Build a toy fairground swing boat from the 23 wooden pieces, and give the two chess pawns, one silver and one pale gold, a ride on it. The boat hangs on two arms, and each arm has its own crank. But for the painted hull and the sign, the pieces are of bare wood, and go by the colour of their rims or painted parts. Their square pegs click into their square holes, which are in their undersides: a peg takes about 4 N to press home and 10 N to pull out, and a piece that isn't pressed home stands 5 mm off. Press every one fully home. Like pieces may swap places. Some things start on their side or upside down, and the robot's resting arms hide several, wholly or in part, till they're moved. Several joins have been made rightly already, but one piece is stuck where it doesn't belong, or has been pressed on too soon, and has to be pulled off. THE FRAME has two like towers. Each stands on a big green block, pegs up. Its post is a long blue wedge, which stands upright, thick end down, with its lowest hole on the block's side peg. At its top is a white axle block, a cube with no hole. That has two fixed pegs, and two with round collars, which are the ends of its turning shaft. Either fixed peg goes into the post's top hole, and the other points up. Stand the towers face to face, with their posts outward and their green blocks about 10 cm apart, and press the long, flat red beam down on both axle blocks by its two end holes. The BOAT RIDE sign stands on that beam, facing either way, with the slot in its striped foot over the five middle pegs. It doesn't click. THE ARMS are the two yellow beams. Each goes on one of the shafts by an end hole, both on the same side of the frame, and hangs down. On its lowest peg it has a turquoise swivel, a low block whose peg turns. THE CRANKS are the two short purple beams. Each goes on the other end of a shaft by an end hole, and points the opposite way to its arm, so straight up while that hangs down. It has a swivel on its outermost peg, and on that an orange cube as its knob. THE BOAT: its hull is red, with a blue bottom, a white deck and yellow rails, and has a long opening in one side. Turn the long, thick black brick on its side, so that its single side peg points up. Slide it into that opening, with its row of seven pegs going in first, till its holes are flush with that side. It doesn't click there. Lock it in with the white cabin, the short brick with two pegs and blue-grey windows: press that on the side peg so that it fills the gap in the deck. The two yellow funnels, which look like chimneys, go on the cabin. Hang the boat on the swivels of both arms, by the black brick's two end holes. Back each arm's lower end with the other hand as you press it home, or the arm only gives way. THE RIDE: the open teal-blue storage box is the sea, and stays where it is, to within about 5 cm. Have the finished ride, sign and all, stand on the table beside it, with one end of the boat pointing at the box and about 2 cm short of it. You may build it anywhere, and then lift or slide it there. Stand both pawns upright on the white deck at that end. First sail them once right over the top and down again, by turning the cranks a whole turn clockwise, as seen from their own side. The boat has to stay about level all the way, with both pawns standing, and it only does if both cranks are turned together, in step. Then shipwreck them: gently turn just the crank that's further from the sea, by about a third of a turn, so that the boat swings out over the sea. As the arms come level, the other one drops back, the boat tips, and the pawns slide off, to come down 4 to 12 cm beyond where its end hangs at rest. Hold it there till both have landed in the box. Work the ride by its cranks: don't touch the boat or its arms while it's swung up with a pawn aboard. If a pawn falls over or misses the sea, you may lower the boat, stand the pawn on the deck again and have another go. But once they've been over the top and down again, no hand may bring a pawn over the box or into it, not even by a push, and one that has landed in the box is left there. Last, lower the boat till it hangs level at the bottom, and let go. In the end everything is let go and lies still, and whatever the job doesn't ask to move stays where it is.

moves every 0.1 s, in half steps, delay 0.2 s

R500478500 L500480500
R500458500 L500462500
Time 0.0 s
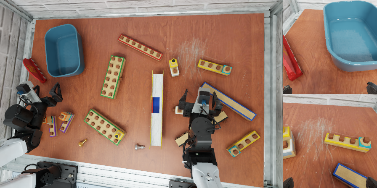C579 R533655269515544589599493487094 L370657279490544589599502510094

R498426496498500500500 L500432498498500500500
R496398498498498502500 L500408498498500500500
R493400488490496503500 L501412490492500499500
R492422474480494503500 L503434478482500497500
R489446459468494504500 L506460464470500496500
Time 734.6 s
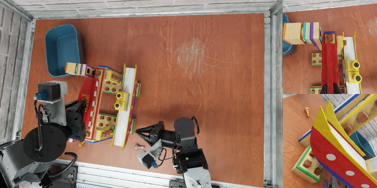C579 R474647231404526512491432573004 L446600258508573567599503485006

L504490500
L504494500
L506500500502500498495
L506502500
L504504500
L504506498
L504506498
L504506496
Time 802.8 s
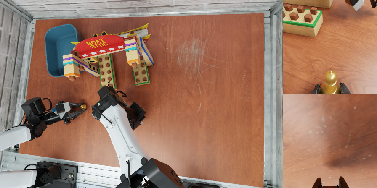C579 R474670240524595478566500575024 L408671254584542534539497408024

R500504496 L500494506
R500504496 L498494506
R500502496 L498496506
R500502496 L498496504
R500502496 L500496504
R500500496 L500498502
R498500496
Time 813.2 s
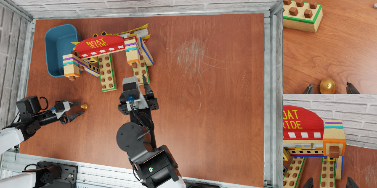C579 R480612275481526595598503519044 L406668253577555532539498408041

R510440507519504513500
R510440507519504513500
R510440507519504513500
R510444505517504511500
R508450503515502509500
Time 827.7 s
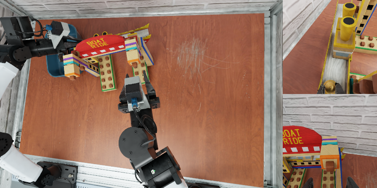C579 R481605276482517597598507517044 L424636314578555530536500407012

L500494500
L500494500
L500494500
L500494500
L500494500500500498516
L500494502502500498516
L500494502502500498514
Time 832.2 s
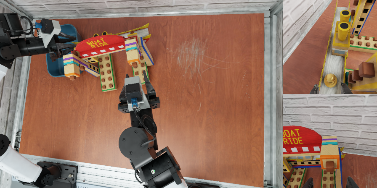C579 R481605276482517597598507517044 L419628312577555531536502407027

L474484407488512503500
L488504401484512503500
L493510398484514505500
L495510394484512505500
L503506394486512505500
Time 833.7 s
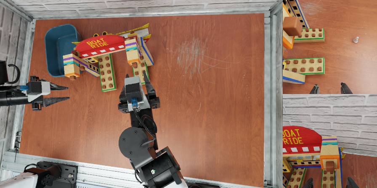C579 R481605276482517597598507517044 L421620265577562512515501401027

L547562445493502510500
L549564449493500508500
L549566455495500508500
L549566459495498508500
L552568465497498508500
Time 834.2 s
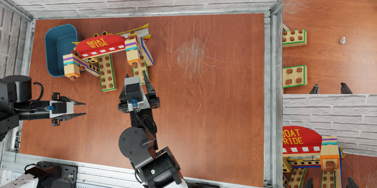C579 R481605276482517597598507517044 L433629251576565505506501400027

L554568470497498508500
L554568472499498508500
L557570478499496508500
L557578480497496508500
L557586484495496510500
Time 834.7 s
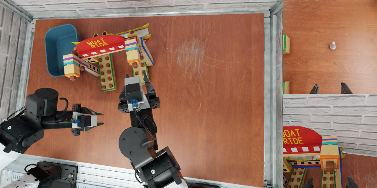C579 R481605276482517597598507517044 L446638242574567501499501400027

L555588488495494510500
L552584493495494510500
L538570498497492508500
L530564502497492508500
L524556504497492508500
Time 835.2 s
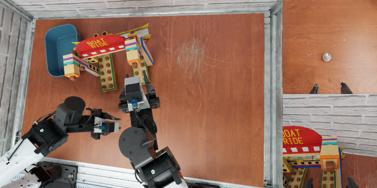C579 R481605276482517597598507517044 L459649238573568498496502400027

L522556503495494508500
L512548501495494508500
L512538503496494506500
L512532507498494506500
L514534505498494506500
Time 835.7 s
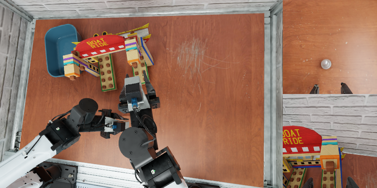C579 R481605276482517597598507517044 L464655237572569498496501400027

L510534505496494506500
L508532505496494506500
L508530507496494506500
L508530507496494506500
L508530505496496506500
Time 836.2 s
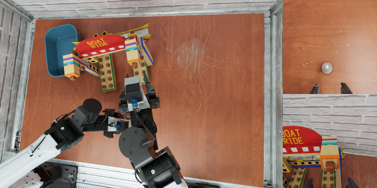C579 R481605276482517597598507517044 L466657238572569498496501400027

L504530504496496506500
L502528502496496506500
L500526502496496506500
L500526502496494506500
L500526500496494506500
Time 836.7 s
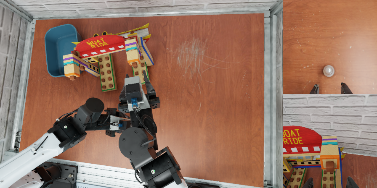C579 R481605276482517597598507517044 L468657239572569498496501400027

L500528500496496506500
L498528500497496508500
L496528500497496508500
L496528500497496508500
L496528500497496508500
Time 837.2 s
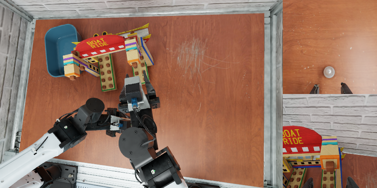C579 R481605276482517597598507517044 L468657239573569499496502400027

L496528500497496508500
L496528500497496508500
L496524498496496506500
L498514500498496504500
L498506500
L498504498
L498504498
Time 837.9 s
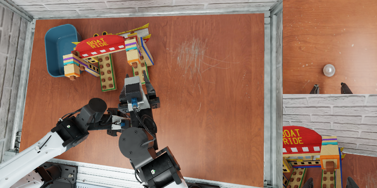C579 R481605276482517597598507517044 L468660239570571499498501400027

L498504498
L498504498
L498504498
L498504498
L498504496
L498504496
L498506496
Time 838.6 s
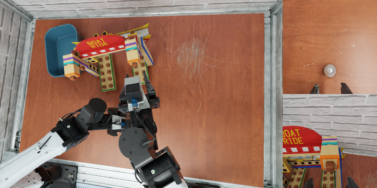C579 R481605276482517597598507517044 L468660239571571500498501400027

L498506496
L496506496
L496506496
L500514494498500502509
L503522492498500502509
L504520494498500502505
L502514496
L508516499
L514520499
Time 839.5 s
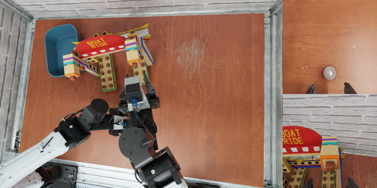C579 R481605276482517597598507517044 L469661239571571500499501400035

L516522499
L516516501
L518508505
L518504507
L518504507
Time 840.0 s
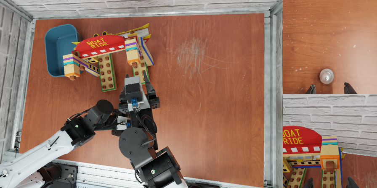C579 R481605276482517597598507517044 L471666238569572498498499400035

L518502507
L515500509
L515498509
L512498507
L510496505
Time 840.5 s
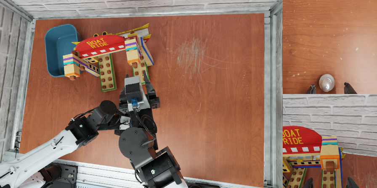C579 R481605276482517597598507517044 L472668238569572499499499400035

L508496505
L508496505
L506496506
L506496506
L506496506
L506496506
L506496506
L506496506
L506496506
L504496504
L502498502
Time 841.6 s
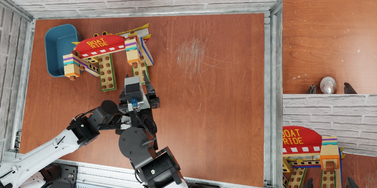C579 R481605276482517597598507517044 L473668238570572499499500400035

hold
hold
L500500500500500500465
L500500500500500500465
L502500500500500500484
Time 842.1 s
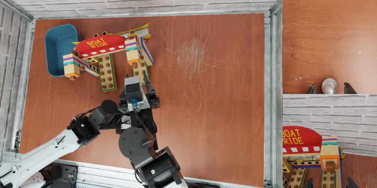C579 R481605276482517597598507517044 L474668239570571499499500400035

L500500500498500500486
L500500500498500500486
L500500500498502500486
hold
hold
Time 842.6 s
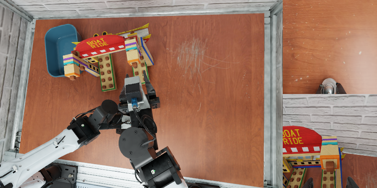C579 R481605276482517597598507517044 L474668239570571499499500400014

L498500496
L496500496
L498500496
L498500496
L498500496
L498500496
L496500496
L498500496
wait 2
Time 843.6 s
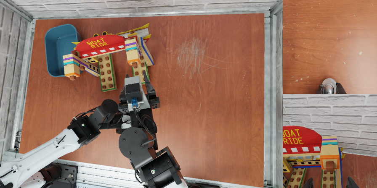C579 R481605276482517597598507517044 L474668239570572499499500400015

L498484498
L498470498
L476440496500500498490
L455410493502498498490
L426388501504494496490
L400390508504490496490
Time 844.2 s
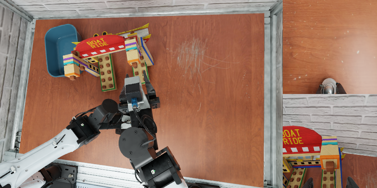C579 R481605276482517597598507517044 L473665238569573498499498400015

L385414513498488502490
L381434512494488506490
L385440515492488507490
L391432521494488504490
L398420533496488502490
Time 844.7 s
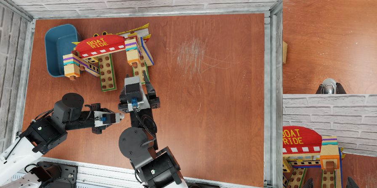C579 R481605276482517597598507517044 L458645244571570507508502400015

L402412540500488500490
L414422536500490500490
L424436527498492500490
L435446520496494500490
L441452524498492498490
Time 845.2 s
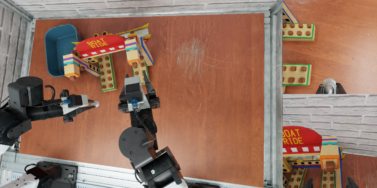C579 R481605276482517597598507517044 L438632256568571516522501402015

L442458534496490498490
L444466538494490500490
L447470546494488500490
L449472547496488498490
L451472547496486498490
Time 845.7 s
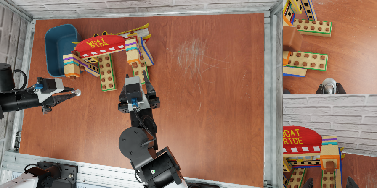C579 R481605276482517597598507517044 L426622266567571523531502405015

L455476555496484498490
L460478561496484498490
L464482564496482498490
L468492570494480498490
L473498574494478498490
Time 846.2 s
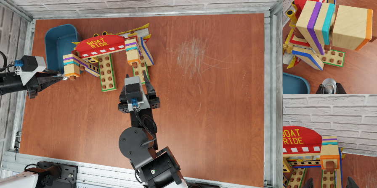C579 R481605276482517597598507517044 L416615281564571531541503409015

L477502578494476500490
L485512579494474500490
L495520582496472500490
L501524582498474500490
L513526575500478502490
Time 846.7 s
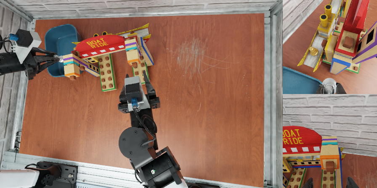C579 R481605276482517597598507517044 L413615296561571537551500414015

L522522563502482502490
L527518548502486502490
L520508535502488500490
L512508531504490500490
L508512526504492502490
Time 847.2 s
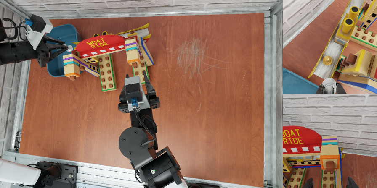C579 R481605276482517597598507517044 L416622307556572541560498420015

L507514522504494502490
L509514517504494502490
L507516514
L503520510
L500526506
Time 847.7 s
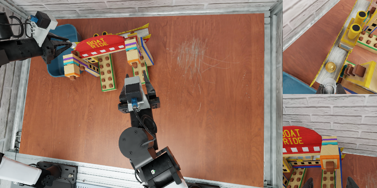C579 R481605276482517597598507517044 L418623311556571543562499421015

L500526504
L500520504
L500518504
L500520502
L500518502
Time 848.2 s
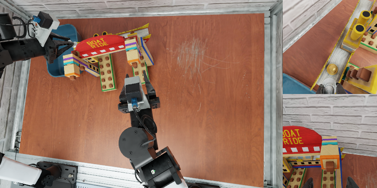C579 R481605276482517597598507517044 L418625312555571544562500422015

L500518500
L500516500
L500516500
L500514500
L500512500
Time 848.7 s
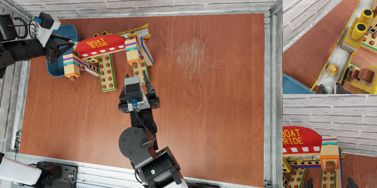C579 R481605276482517597598507517044 L418626312555571544562500422015

L500512500
L500512500
L500512500
L500512500
L500512500
L500512500
L500508500
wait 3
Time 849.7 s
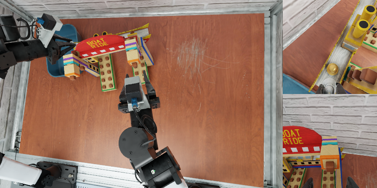C579 R481605276482517597598507517044 L418627312554571544563500422015

hold
hold
hold
hold
hold
